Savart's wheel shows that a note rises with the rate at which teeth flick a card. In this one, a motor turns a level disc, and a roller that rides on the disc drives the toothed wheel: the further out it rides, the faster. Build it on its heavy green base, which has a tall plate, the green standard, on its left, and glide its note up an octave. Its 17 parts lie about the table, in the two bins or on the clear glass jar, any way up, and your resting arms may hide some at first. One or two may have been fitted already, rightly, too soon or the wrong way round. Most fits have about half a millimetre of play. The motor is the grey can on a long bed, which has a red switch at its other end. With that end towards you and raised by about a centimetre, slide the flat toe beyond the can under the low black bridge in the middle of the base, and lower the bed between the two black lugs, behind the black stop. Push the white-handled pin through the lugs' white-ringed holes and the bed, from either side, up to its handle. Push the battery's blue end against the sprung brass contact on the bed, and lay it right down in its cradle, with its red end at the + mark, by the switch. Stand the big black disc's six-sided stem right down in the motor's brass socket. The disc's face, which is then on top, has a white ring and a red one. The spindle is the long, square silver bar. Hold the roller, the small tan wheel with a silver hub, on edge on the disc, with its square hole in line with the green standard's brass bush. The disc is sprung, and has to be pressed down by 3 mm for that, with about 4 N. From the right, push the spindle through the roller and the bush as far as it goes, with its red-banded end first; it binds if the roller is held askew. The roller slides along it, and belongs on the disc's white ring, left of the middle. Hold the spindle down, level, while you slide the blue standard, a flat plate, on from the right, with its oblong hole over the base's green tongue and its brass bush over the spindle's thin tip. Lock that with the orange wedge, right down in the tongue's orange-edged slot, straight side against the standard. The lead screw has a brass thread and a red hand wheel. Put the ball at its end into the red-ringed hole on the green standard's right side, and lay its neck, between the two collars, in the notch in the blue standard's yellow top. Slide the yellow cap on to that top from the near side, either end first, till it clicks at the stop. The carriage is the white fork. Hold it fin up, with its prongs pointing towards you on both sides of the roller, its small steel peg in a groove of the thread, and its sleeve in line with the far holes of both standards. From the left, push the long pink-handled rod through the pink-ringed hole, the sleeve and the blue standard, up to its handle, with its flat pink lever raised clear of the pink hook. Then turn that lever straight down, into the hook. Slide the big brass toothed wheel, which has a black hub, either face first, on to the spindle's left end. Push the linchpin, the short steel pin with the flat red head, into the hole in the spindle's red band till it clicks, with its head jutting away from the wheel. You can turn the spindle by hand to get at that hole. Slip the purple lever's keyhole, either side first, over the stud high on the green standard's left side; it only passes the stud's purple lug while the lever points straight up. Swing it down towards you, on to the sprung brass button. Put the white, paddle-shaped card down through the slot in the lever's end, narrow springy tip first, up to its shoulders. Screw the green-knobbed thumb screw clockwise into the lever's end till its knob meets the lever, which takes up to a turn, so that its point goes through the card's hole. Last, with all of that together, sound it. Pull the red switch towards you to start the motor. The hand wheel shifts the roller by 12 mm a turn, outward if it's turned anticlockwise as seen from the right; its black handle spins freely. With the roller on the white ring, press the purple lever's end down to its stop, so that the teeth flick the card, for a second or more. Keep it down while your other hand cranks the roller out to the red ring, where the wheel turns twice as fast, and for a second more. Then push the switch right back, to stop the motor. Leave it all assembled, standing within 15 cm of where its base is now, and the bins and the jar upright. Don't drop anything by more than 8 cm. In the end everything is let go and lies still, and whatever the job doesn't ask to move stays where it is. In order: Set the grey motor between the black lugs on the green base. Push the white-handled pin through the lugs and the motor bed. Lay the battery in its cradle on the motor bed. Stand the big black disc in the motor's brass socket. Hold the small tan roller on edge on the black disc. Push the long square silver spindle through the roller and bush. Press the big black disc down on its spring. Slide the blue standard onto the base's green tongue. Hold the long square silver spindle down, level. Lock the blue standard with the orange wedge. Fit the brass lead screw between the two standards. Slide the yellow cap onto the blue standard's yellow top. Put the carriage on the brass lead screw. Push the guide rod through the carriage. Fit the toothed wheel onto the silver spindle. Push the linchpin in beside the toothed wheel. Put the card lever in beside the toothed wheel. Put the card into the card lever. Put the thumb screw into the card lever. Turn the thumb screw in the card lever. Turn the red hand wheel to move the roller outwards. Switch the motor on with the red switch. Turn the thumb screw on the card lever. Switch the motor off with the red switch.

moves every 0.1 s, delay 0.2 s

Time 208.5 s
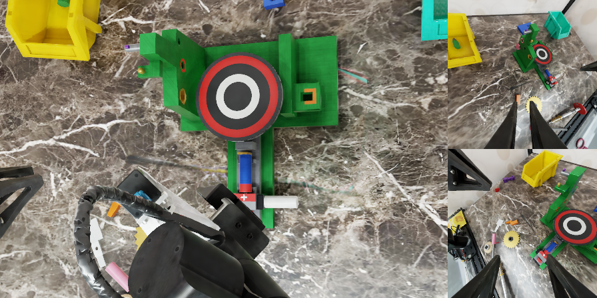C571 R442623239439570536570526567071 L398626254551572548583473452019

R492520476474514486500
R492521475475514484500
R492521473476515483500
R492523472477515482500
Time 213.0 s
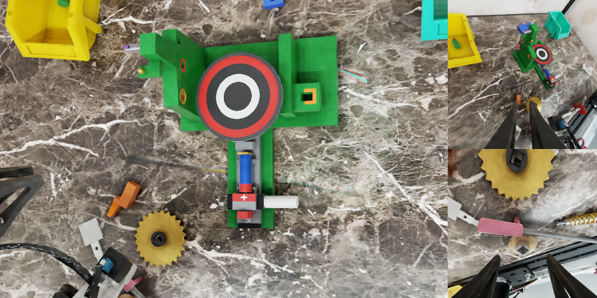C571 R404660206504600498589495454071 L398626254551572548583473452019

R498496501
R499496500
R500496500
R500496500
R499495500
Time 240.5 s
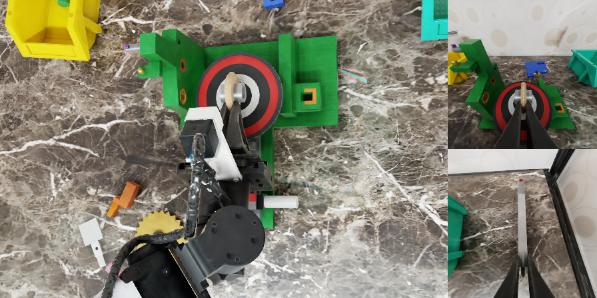C571 R565657303514574566599494485014 L450648275497531595600503502008

R469444499503474494490 L502494500
R464448496503472495490 L502495500
R461451493502472495490 L501495500
R460455490502472496490 L501495500
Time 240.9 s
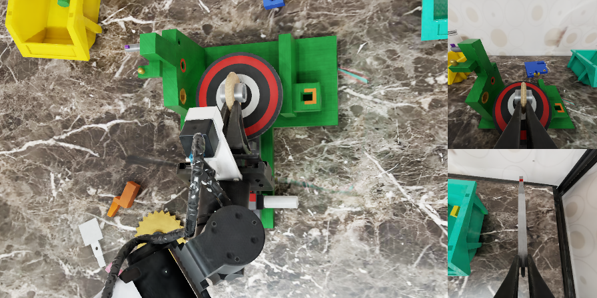C571 R560649304506574567599490503014 L451648275498531595600503501008

R459457487502472497490 L500496500
R458458485502472498490
R458459483502472499490
R458461480502472500490
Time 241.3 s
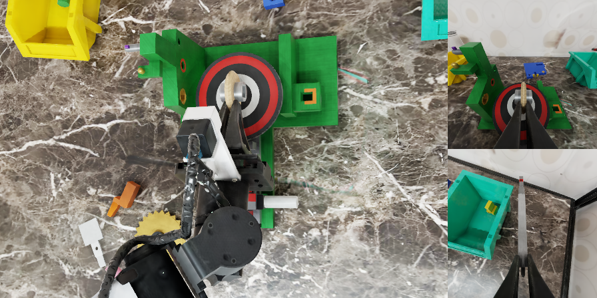C571 R551644302493577563596487527014 L451647275499531595600501501008

R457463478502471501490
R457465475502471502490
R457466474502471503490 L499502500
R457468472502472504490 L499502500
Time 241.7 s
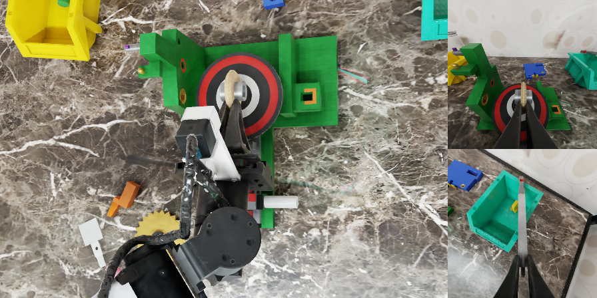C571 R539640298478580556585488552014 L451646276499530595600501501008

R457470471502472505490 L499502500
R458473469502472506490 L500502499
R459474468502472507490 L500502499
R461476467502472507490 L500502499
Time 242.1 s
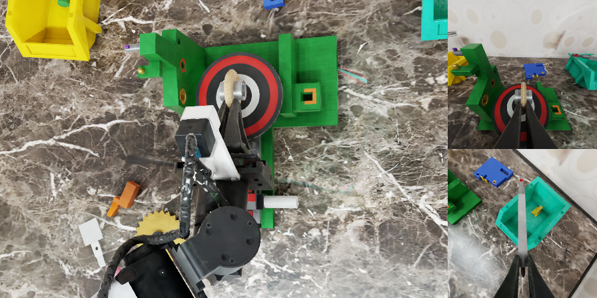C571 R531638294466581547572490568014 L451646276499530595600501501008

R462478467502472508490 L500502499
R464481467502472509490 L500502499
R466484468502472510490 L500502499
R469488469502472510490 L500502499
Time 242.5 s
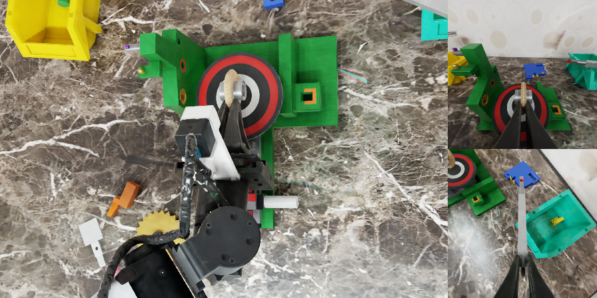C571 R521636286453581536552493585014 L451646276499530595600501501008

R472492471502472511490 L500502499
R475497475503473511490
R478500477503473511490
R481498480505474511490
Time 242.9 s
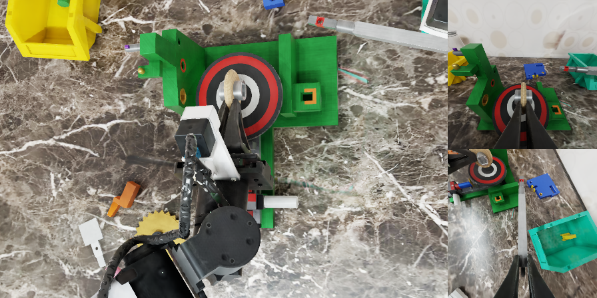C571 R517636282445579527532490594014 L451646276499530595600501501008

R484496484508475512490
R481497486506481511490
R478498487503488511490
R477498488500494510490
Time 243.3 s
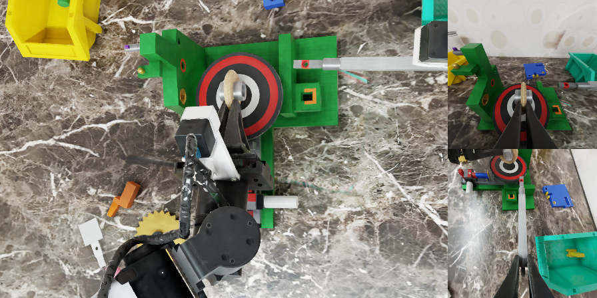C571 R515640280438576518510485598014 L451647276499530595600501501008

R479498487498496510490
R481497488497498509490
R484495489497499509490
R484495489497499509490
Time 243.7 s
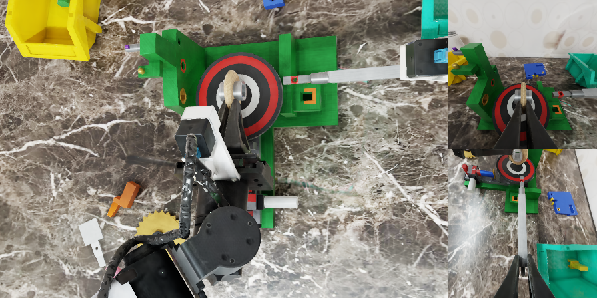C571 R511643279436575516503481598014 L451647276499530595600501501008

R483495488496499509490
R482495488496500509490
R482495487496500509490
R485493487495500509490
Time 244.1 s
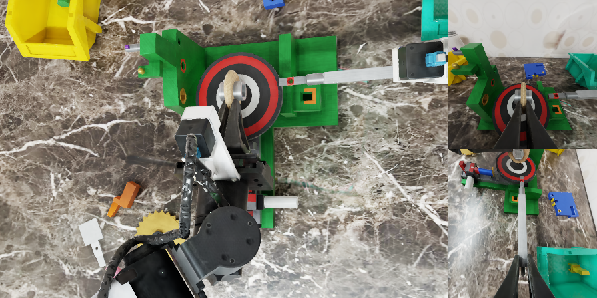C571 R509645280435575516502480598014 L451647276499530595600501501008

R488489488496500509490
R490487488496500508490
R490487488496500508490
R490487488496500508490
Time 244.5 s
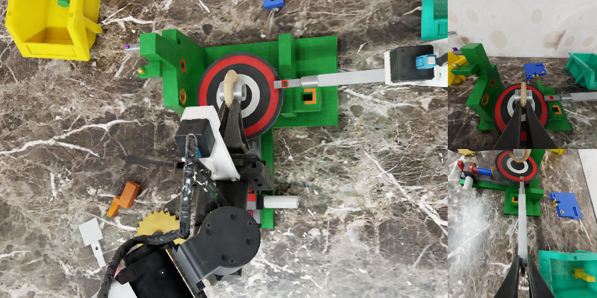C571 R508646279435574516502481598014 L451647276499530595600501501008

R490487488496500508490
R491488488496500508490
R492489489497500506490
R495490492498500504490
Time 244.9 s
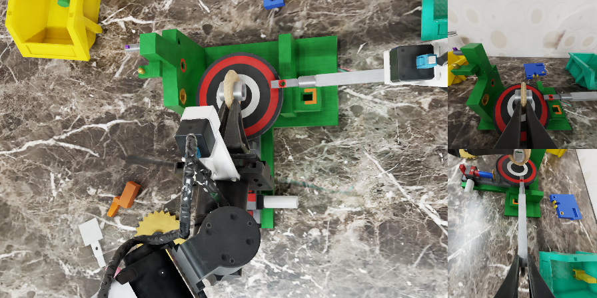C571 R507646279433572515503483598014 L451647276499530595600501501008

R497491496
R499493499
R500497500
hold
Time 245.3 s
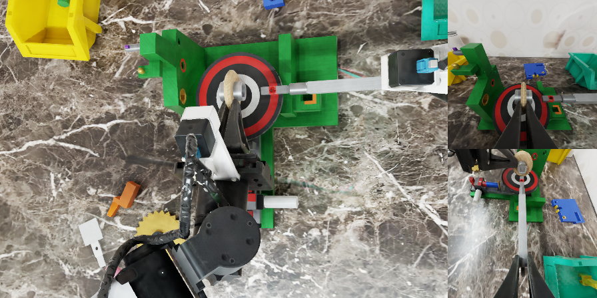C571 R506644276430570513503485599014 L451647276499530595600501501008

hold
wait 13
R498500501501500500490
R495500501
R492500500501500501490 L500500500500499500493
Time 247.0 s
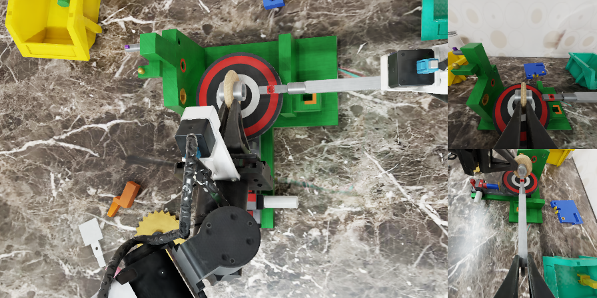C571 R505643276429570513504484599014 L451647276499530595600501501008

R491500499
R494500498
R497499499
hold
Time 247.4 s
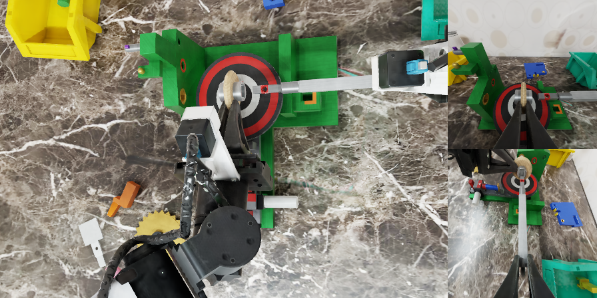C571 R503643277429569514503483599014 L451647276498531595600502501008

hold
hold
R500500498 L501499501
R500500498 L502499500
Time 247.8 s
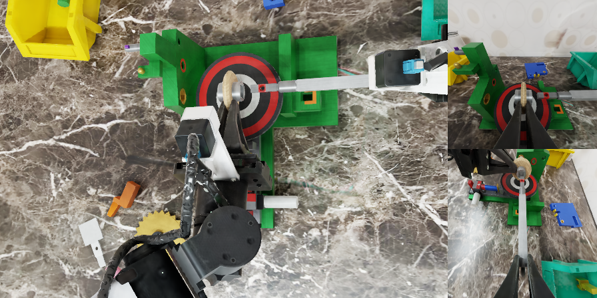C571 R503643277429569514503483598014 L450647276498531595600502502008

L502499501
L502498501
L502498501
hold
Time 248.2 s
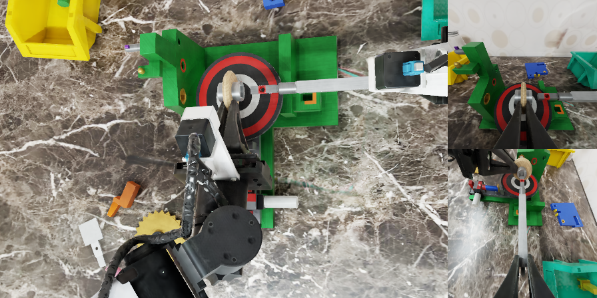C571 R503643277429569514503483599014 L450647276497531595600502502008

hold
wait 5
R497500501500500502490
R495500501
R496500501
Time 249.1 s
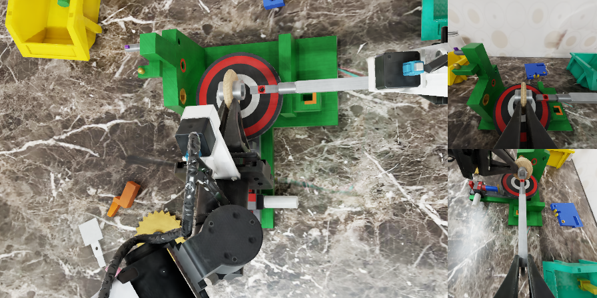C571 R503643277429569514503483599014 L451647276498530595600501502008

R497500501
R498500501
R498500500
R498500500
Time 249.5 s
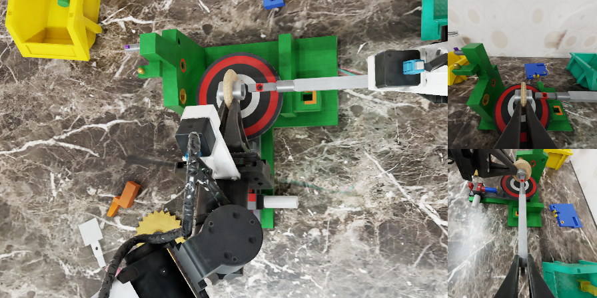C571 R502643277428568515504483599014 L451647276498530595600501502008

R498501500
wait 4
R496501500
R493500500
R490500500
R489500500
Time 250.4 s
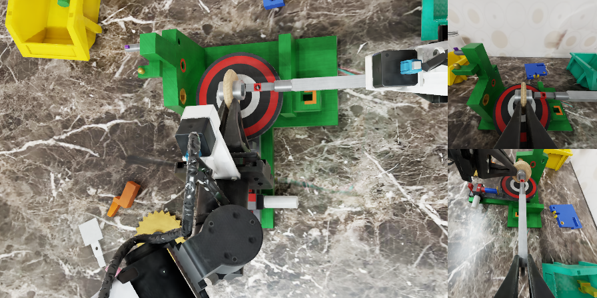C571 R501643277428568514504483599014 L451647276498530595600501502008

R490499500
R491498500
R491498501
R491498501
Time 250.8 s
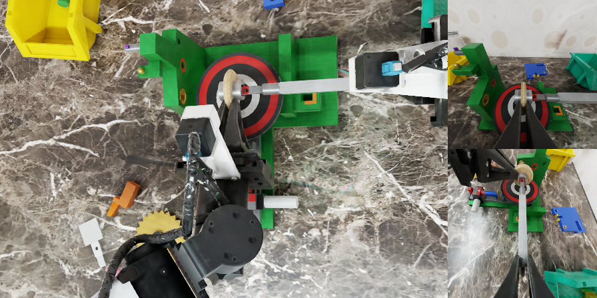C571 R498644277428568513503484599014 L451647276498530595600501502008

R491498502
R491499502
R495498502
R495499502
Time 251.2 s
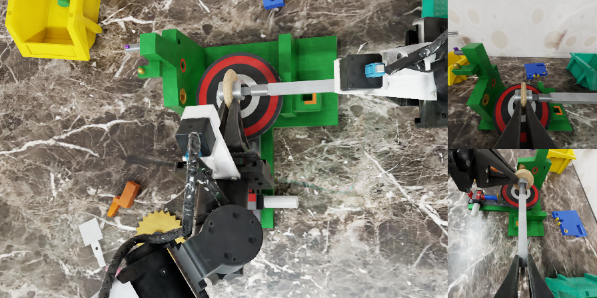C571 R494643277428568513503484599014 L451647276498530595600501502008

R495499502
R496499502
R494499501
R494498502
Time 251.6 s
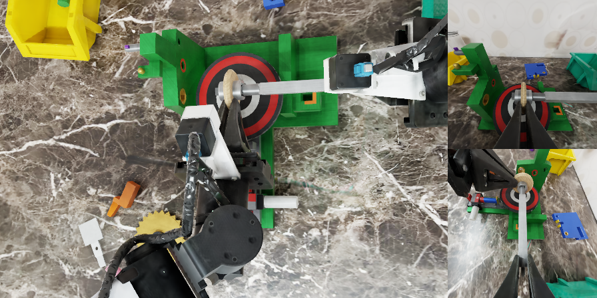C571 R492643277427568513504485599014 L451647276497530595600501502008

R494498501
R497498502
R500498502
R502498502
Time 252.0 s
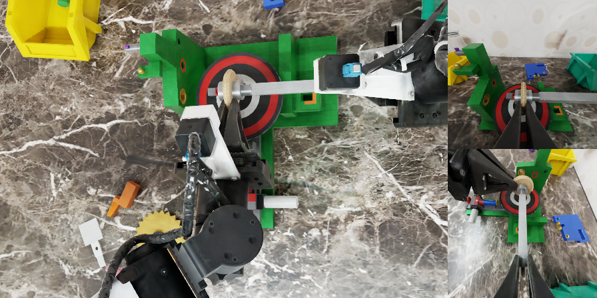C571 R489643277427567513504485599014 L451647276497530595600501502008

R502498502
R502498502
R502498502
R502499502
R501499501
hold
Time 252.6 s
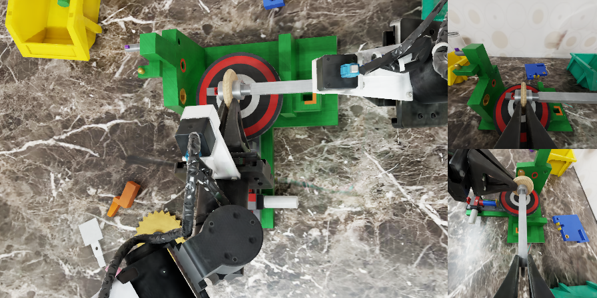C571 R489643277428568513504485599014 L451646276497530595600501502008

hold
R498501500
R495501500
R493501500
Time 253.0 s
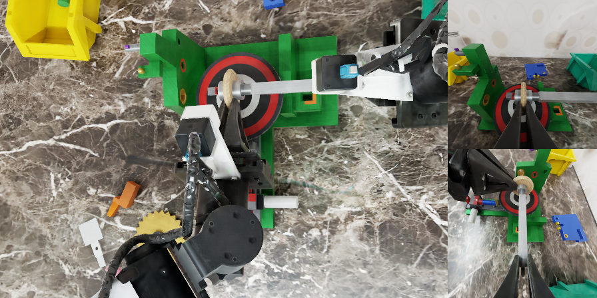C571 R490643277428568514504484599014 L451646276497530595600501502007

R492501500
R492501500
R492501500
R492501500
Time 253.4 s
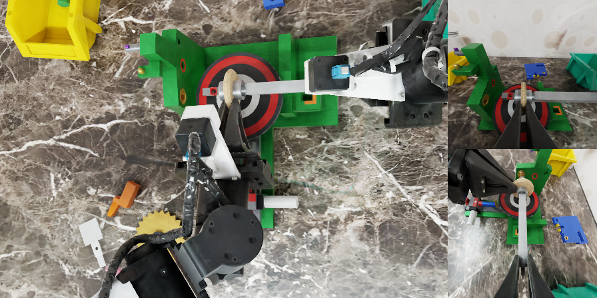C571 R488643277428568514504484599014 L451647276498530595600501502007

R492501500
R495500500
R497500500
hold
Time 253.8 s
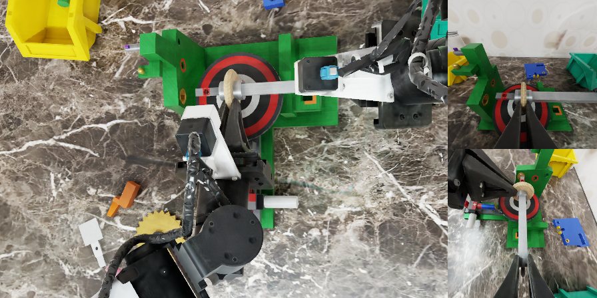C571 R485643277428568514504484599014 L451647276498530595600501502007

hold
hold
R498500500 L499500499500500501514
R497500501 L499500499500500501505
R497500500 L502500500
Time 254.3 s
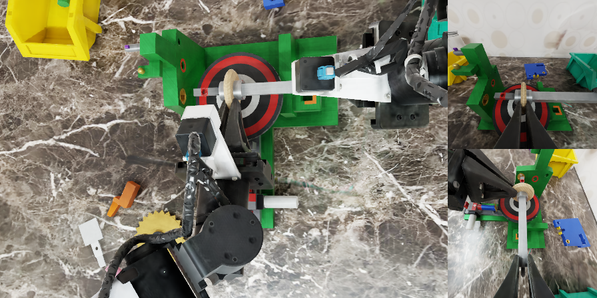C571 R485643277428568514504484599014 L451647276498530595600501502008

R497501500 L506500500
R498501501 L509500500
R498501501 L512499501
R498501501 L513498501
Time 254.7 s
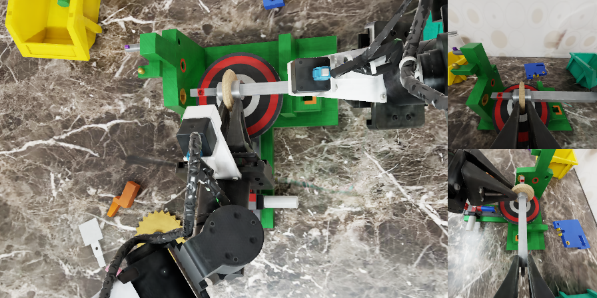C571 R484643277428568514504484599014 L452647276498531595600502501012

R497501501 L512497501
R497501500 L510498501
R497501500 L509498501
L506498501502497500500
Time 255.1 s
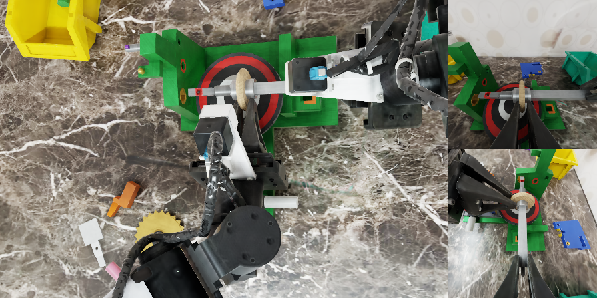C571 R483643277428568514504484599014 L456647276499531595600502500012

L506498501502497500500
L507497501502497500500
L506496502
L504495501
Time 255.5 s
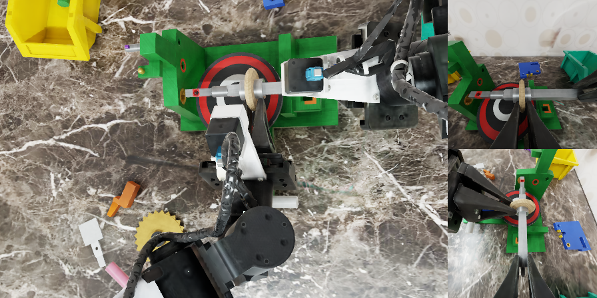C571 R482643277428568514504484599014 L458648276499530595600502501012

L501496501
L499497501
L499497501
L499497501
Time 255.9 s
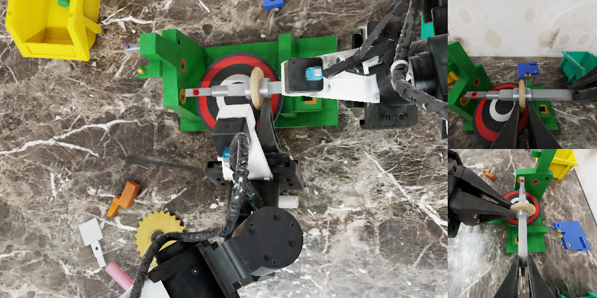C571 R482643277428568514504484599014 L460648276499530595600502501012

L500497501
L500498500
hold
hold
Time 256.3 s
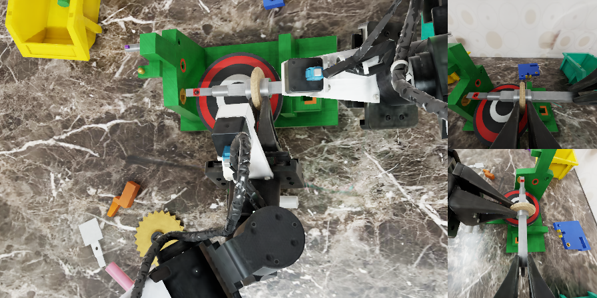C571 R482643277428568514504484599014 L460647276497529596600502502012

hold
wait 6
L500498494500501500508
L501496487500500500508
L500496482499500500505
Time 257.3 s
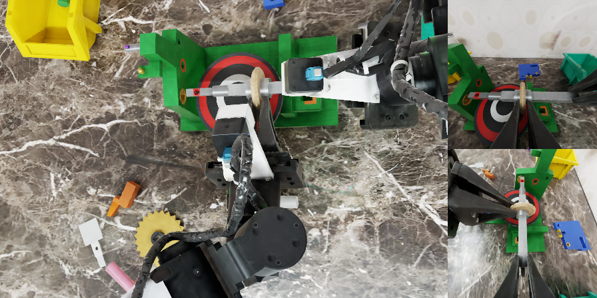C571 R482643277428568514504484599014 L459647276497529596600502503015

L497494479
L488496485497500499500
L480497492496499499500
L476497497496500498500
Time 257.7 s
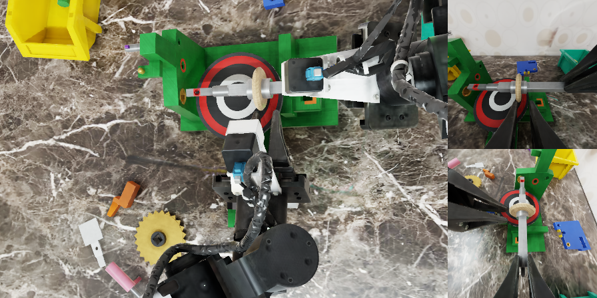C571 R482643277428568514504484599014 L461648271498531595600504501019

L476500499495500497500
L476503501493501497500
L478503501493502496500
L481504500493502496500
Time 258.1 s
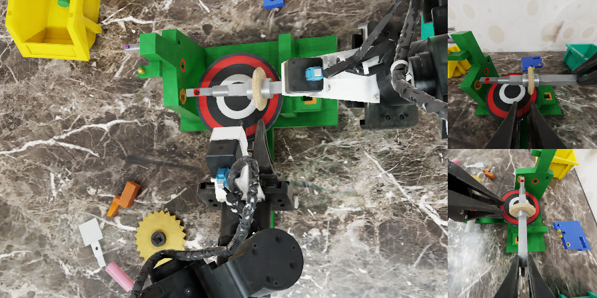C571 R482643277428568514504484599014 L455650270496534594600505502019

L483506499494503496500
L490508498496502496500
L494509498498502496500
L498507499499502496500
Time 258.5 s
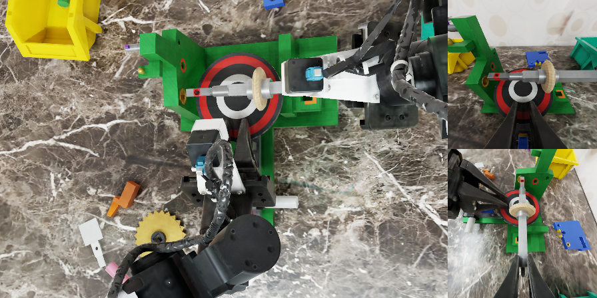C571 R482643277428568514504484599014 L449655270496541591600505502019

L498507499498502497500
R499502500 L498510499498502498500
R498504500501499500490 L498513499498502499500
R497505500 L497516499498502499500
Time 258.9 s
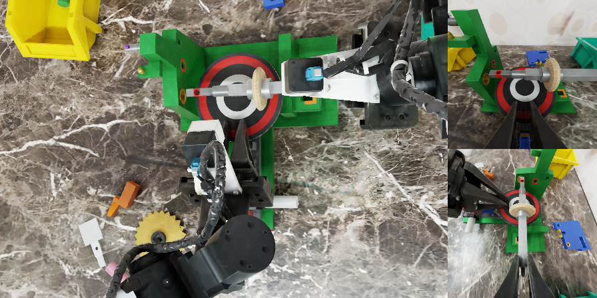C571 R482643277428568514504484599014 L449655270497540592600502502019

R496506500 L497519499497502500500
R496505501501499499490 L496521498496502501500
R497504501 L496521497496502502500
R498503502 L496521497495503502500
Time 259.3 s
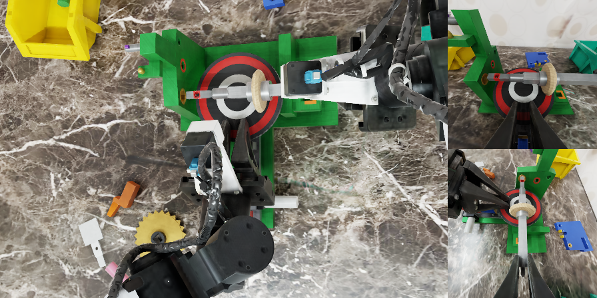C571 R482644276428568514503484599014 L450655271498538592600499502019

R500503502 L495521496495503502500
R500503502 L495521496494503503500
R500503502 L495521496494503503500
R500503502 L495521496494503504500
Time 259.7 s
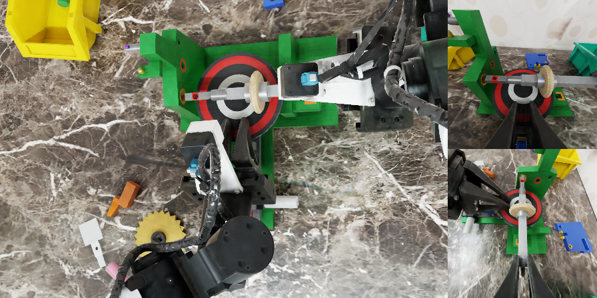C571 R481644276429569514503483599014 L450654271498537593600498503019

R500502501 L494520496494503504500
R500502501 L495518496494502504500
R500502501 L496515496495502504500
R500502501 L495515496495502504500
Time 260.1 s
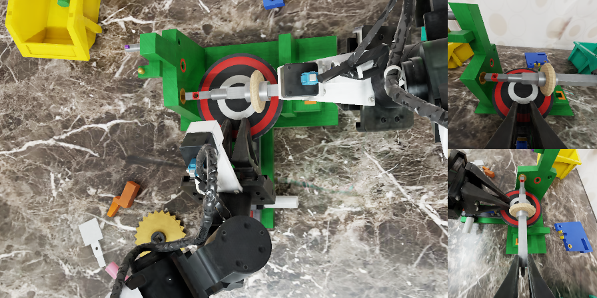C571 R481644276429569514503483598014 L450656271499537593600497502019

R500502501 L495515496495502504500
R499502501 L496515496495502505500
R499502501 L496515496494502505500
L496515496494502505500
